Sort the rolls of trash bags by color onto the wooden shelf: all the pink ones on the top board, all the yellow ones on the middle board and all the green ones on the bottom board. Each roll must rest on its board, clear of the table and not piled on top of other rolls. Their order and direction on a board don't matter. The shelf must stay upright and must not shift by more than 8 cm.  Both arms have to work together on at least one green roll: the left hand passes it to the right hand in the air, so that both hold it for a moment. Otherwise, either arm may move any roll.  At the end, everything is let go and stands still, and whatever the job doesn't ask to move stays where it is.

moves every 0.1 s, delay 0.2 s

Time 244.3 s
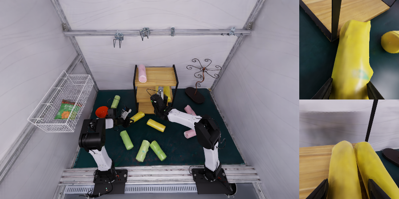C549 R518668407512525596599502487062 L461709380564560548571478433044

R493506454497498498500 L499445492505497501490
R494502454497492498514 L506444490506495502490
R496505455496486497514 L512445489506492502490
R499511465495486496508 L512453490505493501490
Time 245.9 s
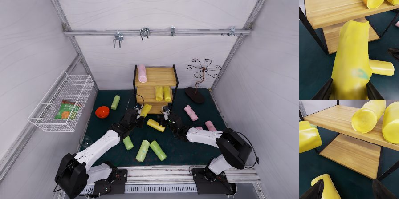C549 R521687374456538581587498549076 L484676363525557578595501469044

R497529468499467500500 L493459512519470495490
R495525470499470501500 L491459512518473494490
R494524471499474500500 L491462511516477494490
R495525473498478500500 L492464510515481494490
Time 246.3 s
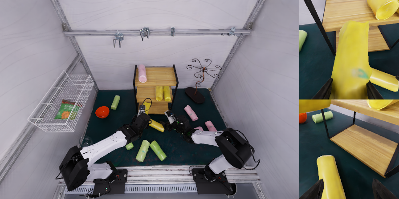C549 R524695369437539567573499569076 L486672364504549587600506493044

R497526474497481499500 L493468508513485494490
R498524477496483499500 L493471507511488494490
R499522479496485499500 L495472507510489495490
R499522479496487499500 L496472506510491495490
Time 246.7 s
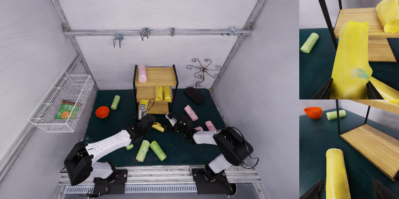C549 R525698366428539558562499578076 L486670365492542590600505506043

R500523478496488498500 L497473505510491495490
R501524478495488498500 L496475504509492495490
R501522480495489498500 L497475505508493495490
R500520482495491499500 L496476505507494495490
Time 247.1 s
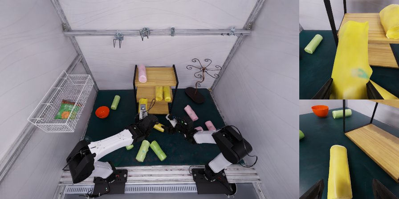C549 R525700364424539553557498582076 L486668366487539591599505512043

R499519482495492499500 L496477504507495496490
R499519483495494499500 L496478503506496496490
R499518484495494499500 L496479503506497496490
R500518484495495499500 L497482503505497497490
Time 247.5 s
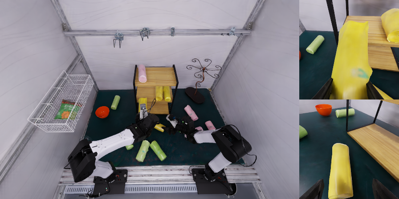C549 R525700364423538551554498584076 L486667366485537592599504515043

R500515487495496499500 L497486501504498497490
R499508492497497499500 L497490500502499498490
R499502496 L497494500
R499501498 L498496500
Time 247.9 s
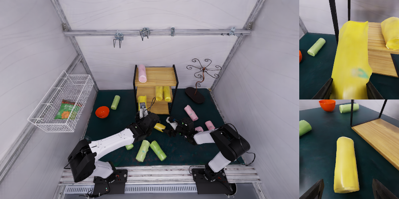C549 R525705360421541546551501586076 L486663367484533593599501517043

hold
hold
hold
hold
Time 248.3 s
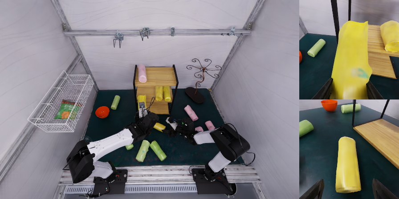C549 R525705360421541545550501587076 L486662367484533593599499517043

hold
hold
hold
R500498502
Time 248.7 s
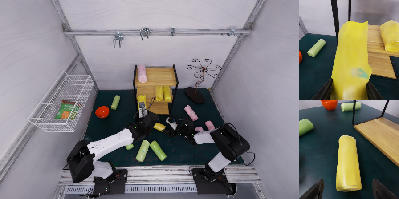C549 R525705360421542545550502587076 L486662367484533593599499517043

R500498502
R500498502
R493511506501498501500 L500501514500501501490
R487523510501496501500 L499500529500503501490
R487521510501496501500 L500500528
R485515509503497502500 L504502534501503501490
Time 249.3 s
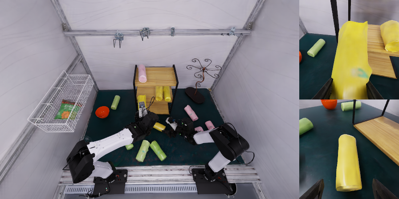C549 R525710361421544544550503587076 L484661369484533593599499517043

R482506510506498504500 L507502537501504501490
R479507511506498504500 L507501540501504501490
R485506508504499503500 L504501544
R491499507504500502500 L505500545501503500490
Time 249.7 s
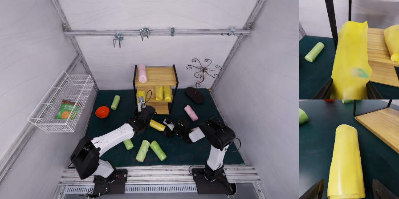C549 R521717363420544541547503588076 L483662380484534593598500517043

R495495506504501502500 L507500542501503500490
R496496505503501502460 L506507541501503500490
R497498503502501501460 L505514541501504500490
R497499503501501501460 L505519537501504500490
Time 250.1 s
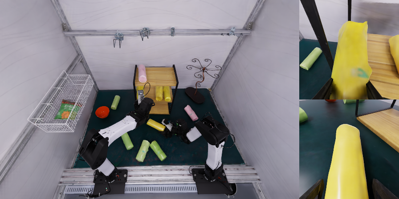C549 R519718364420543541547502588057 L483662393483534593598500518043

R497499502501501501460 L505519531501503500490
R497499502501501501460 L506512522502503500490
R498498502501501501460 L507505517503503499490
R498498502 L506501512504503499520
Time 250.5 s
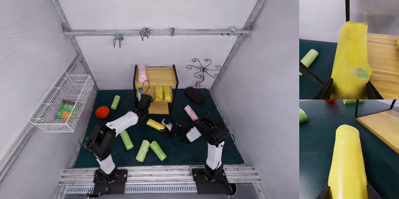C549 R519718364420542542547501588044 L482668402484536592599501517043

R499497501 L504501510503502499520
R500489501 L504502507503502500518
R502481500 L503507505
R504466499 L504509496
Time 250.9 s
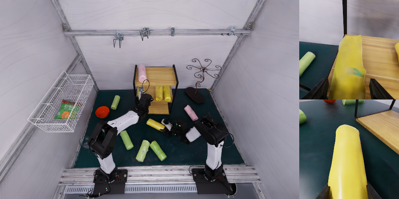C549 R518718364420542543548502588044 L483666404485533593599499516062

R505453498 L504509489
R506447498 L504509483
R504451498501502501490 L503506469
R503459497499503499490 L504500458
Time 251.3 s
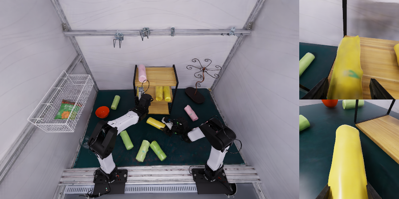C549 R519706364420540543548500588044 L483668403486532594599499515062

R503467497497505499490 L503497456
R499467498497507499490 L485503464495499502517
R495467498498509499490 L468513474490498504517
R495469500499510499490 L461521480487498506509
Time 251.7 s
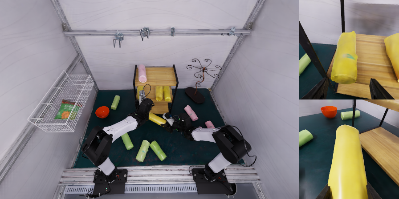C549 R519695364421541547551500586044 L485663392489529595599498512070

R495470502500512500490 L457527488484500507500
R497472504500514501490 L459532494482502508500
R496471505501515501490 L458536497480504509500
R498473505502512501490 L472534495482505508500
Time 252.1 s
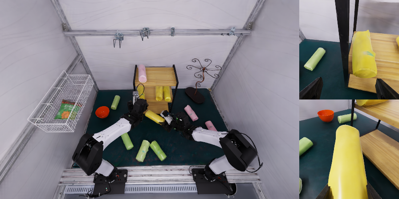C549 R515689363426543553558501581044 L471663389484536592599501517078

R498471506503513502490 L475533498482507508500
R498470506503515502490 L475532502481508508500
R495468505503516503490 L468531507480508508500
R497469505504513503490 L476526506483506506500
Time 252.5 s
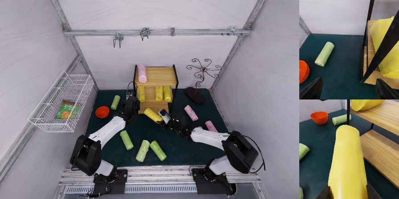C549 R512685363433544560567500575044 L460669391483548586599509514078

R499470507504515504490 L482530510482508506500
R500471507504516503490 L484534514481509507500
R497470506504518503490 L479537521479509507500
R499473506504515503490 L482533514482507506500
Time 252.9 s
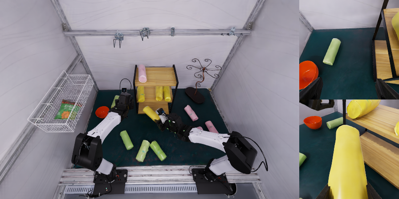C549 R508681363440543568575499567044 L450672396483557581598516510078

R501478506503516503490 L486533514483508506500
R502483507502517502490 L488533516483509506500
R499483505502519501490 L484535524482509507500
R500483505503515501490 L485533516484507505500
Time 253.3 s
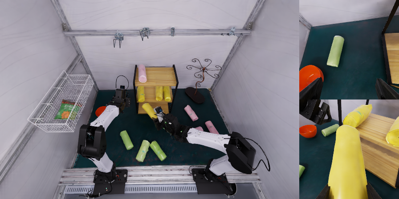C549 R505675364448540576582499557044 L443678404482565574597522503078

R503482506503517502490 L487535514483508505500
R505483506503518502490 L488535515483508506500
R502482505503520502490 L485537524483509506500
R503484504503516502490 L488536514484507505500
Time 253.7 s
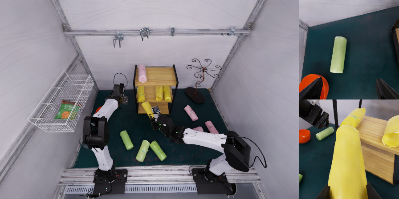C549 R502672364458538582589499546044 L437683414482571568596528496078

R506484505504517502490 L487539512484507505500
R508485506504519501490 L487538513484508505500
R505484506504520501490 L485538520485508506500
R505485504504516501490 L487538513486507505500
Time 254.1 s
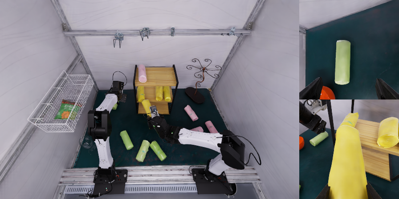C549 R500669364469535588594499534044 L432688423481576562594533489078

R509486505504515501490 L489539506486507504500
R512488505504515500490 L492535503487506503500
R510488505503514500490 L493531505489506503500
R509489504503512500490 L494531503489505502500
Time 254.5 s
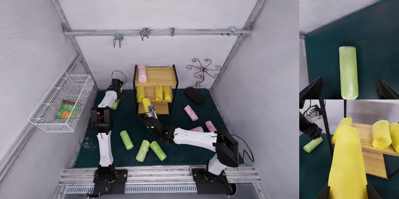C549 R498666365479532592597500522044 L427694430479579558591537482078

R509490503503510500490 L495531500489504501500
R510492503503509499490 L496530498490504501500
R509492503502508499490 L497529497490503500500
R508492503502508499490 L498528496491503500500
